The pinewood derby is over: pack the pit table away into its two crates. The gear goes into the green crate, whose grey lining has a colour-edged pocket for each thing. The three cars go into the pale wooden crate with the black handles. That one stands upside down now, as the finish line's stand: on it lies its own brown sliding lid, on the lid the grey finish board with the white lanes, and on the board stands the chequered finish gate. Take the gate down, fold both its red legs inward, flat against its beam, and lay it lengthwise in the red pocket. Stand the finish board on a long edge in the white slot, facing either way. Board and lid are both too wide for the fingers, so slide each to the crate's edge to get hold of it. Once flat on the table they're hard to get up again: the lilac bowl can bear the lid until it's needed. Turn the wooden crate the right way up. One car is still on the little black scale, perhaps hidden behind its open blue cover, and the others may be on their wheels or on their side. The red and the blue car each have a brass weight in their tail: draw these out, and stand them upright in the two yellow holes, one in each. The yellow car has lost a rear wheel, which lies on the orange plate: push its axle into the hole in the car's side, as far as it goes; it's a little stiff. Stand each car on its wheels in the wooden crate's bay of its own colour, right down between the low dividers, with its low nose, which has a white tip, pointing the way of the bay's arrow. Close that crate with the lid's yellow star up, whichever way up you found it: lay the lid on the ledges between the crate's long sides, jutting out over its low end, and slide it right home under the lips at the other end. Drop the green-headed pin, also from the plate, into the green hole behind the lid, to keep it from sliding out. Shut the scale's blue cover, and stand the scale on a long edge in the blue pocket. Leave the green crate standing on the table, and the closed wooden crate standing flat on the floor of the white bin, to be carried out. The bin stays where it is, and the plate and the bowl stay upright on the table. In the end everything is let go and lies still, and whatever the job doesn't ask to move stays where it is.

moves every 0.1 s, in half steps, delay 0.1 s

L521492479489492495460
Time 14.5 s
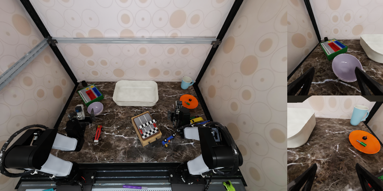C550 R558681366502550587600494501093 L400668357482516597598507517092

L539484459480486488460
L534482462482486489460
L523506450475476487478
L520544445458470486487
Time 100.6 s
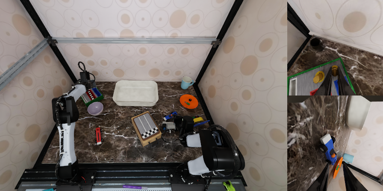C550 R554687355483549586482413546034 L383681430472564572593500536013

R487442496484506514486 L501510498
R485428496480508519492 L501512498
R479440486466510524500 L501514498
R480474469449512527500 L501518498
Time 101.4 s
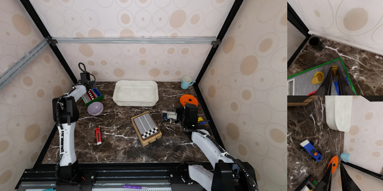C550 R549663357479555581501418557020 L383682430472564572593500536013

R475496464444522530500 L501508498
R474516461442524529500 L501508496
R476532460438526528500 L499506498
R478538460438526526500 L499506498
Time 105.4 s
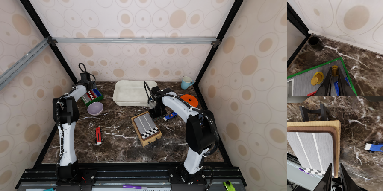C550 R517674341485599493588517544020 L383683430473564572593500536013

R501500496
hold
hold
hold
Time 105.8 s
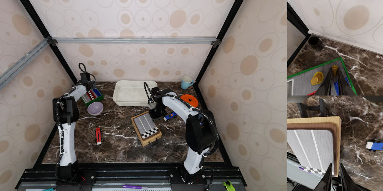C550 R518674340485598491588517543020 L383683430473564572593500536013

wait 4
R492502498 L500500500500500500514
R487508496 L500500500500500500514
R477508491 L498500499502500501511
R471508492 L497484512510500501500
R465504490504504501500 L498482514510500501500
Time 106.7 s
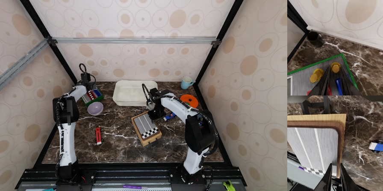C550 R515675338485598491587517546020 L383686428473568568593502535026

R463502490504506501500 L501482513510500501500
R463500490504508501500 L501462513510500501500
R462500487504506501500 L499444512510500501500
R460500487502506501500 L499426510510500501500
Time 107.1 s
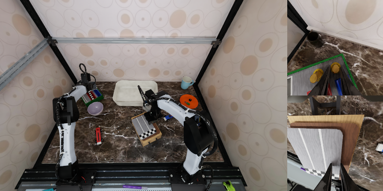C550 R510675336485599492587517546020 L383686428473568569593502535026

R463500485502506501500 L499408510510500501500
R473500492502506501500 L524402496514502494516
R487500502502508501500 L548404478516502486516
R495500509502508501500 L567408461517502478509
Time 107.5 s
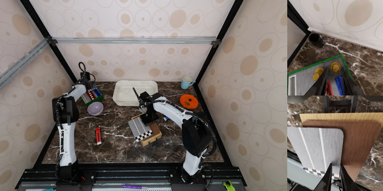C550 R505675333485599491587517546020 L384683426473569567593501536041

R497500510502506501500 L564408479521504479500
R497500510502506501500 L571404485527504477500
R497500510502506501500 L573408479528504475500
R497500510 L577416464525502472500
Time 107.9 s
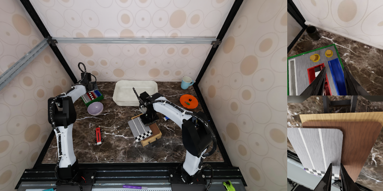C550 R504675333485599492588517545020 L392680420479570568593493536041

R500482508 L583408465528502468500
R502464509 L586404468530502467500
R502448507 L585406466530502467500
R508442502 L583410465528502466500
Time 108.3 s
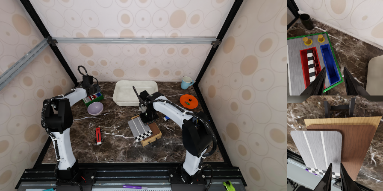C550 R503672334484599493588517544020 L403676411488570570591480536041

R516444496 L581416463528502466500
R523444494 L581418463526502466500
R521460493 L582418461526502466500
R517476490 L584418462526502466500
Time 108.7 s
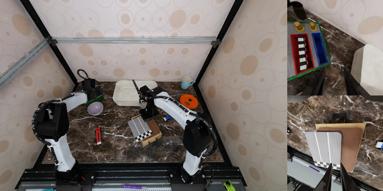C550 R504663336483598494589517543020 L415672401498567574587464535041

R513490489 L582420459526502466500
R511494491 L582422459525502463500
R508492494 L581424457525500463500
R507492496 L579426458525500463500
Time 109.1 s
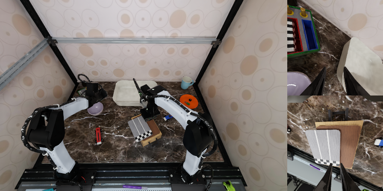C550 R505663335485599493589517543020 L426669393506564577581452533041

R507492498 L580428454524500465500
R504492501 L578428454525500463500
R501494502 L575428455524500465500
R499494502 L571430454524498465500
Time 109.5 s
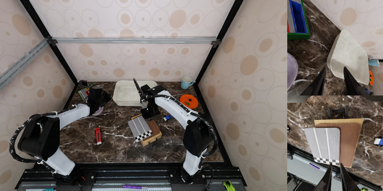C550 R505663334485599492588517544020 L438665384515559579574440530041

L569432453524498465500
L566436450523496465500
L564438450523496465500
L562440449523494465500
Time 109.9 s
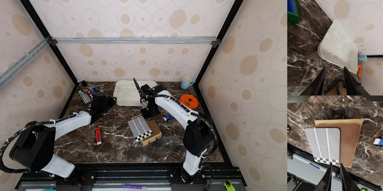C550 R505662334485599492588517544020 L449663374524553581565429527041

L561442447523494465500
L557448446523494465500
L554452443523494465500
L549456443523494465500
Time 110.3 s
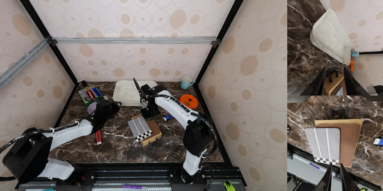C550 R505662334485599492588517544020 L460663361531546583555420524041

L546462440520494466500
L540468441520492466500
L536472440520492466500
L530480440519492468500
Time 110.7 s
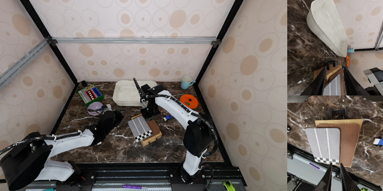C550 R505662334485599492588517544020 L467665351535541584548415522041

L527482441519492468500
L525484443519490468500
L525492443517490470500
L523500442515490471500
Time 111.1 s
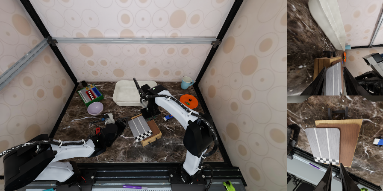C550 R505662334485599492588517544020 L473670337539534586539410517041

L520502445515490471500
L512488464513490475500
L510482474512490474500
L509476477512490474500
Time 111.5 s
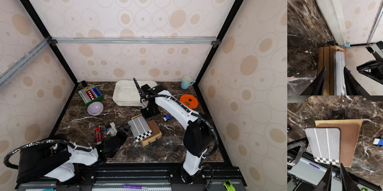C550 R505662334485599492588517544020 L476675329540530587535408516041

L508488473510494480500
L505494474507494483500
L503488482507494483500
L504486487507494483500
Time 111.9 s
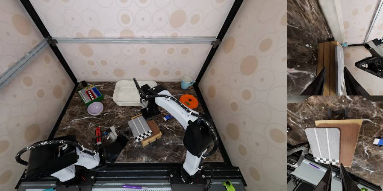C550 R505662334485599492588517544020 L478676324540525588529405514041

L503488488506496487500
L504492487505496489500
L504490487503498488500
L504492485503498488500
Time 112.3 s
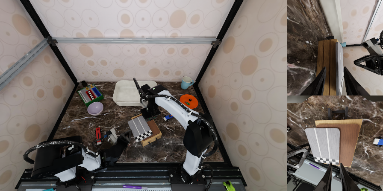C550 R505662334485599492588517544020 L479677322541523589526404513041

L501492490503498490500
L500492494502498492500
L498490499502496494500
L500490500504498495500
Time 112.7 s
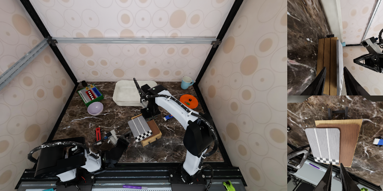C550 R505662334485599492588517544020 L479677321541522589524404512041

L500490500
L501490498
L501490498
L501494498
